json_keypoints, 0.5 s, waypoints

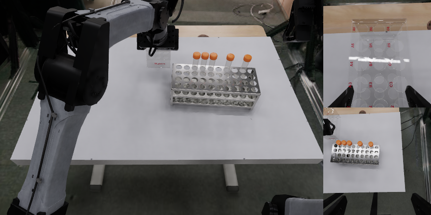R 276 -270 310, 49 2 -87, 0 -100 -2, 95. L 547 4 67, 56 -3 -82, -4 -100 1, 78. Camera -61 3 570, 58 -1 -82, -1 -100 0
{"right": {"points": [216.4, -272.3, 414.8, 275.5, -213.0, 311.5, 275.8, -327.6, 309.5]}, "left": {"points": [479.6, 8.1, 165.6, 545.2, -44.8, 67.0, 549.5, 53.4, 66.2]}}

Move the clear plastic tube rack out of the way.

{"left": {"points": [482.5, 12.0, 157.1, 552.5, -31.2, 60.1, 554.0, 52.7, 60.2]}}
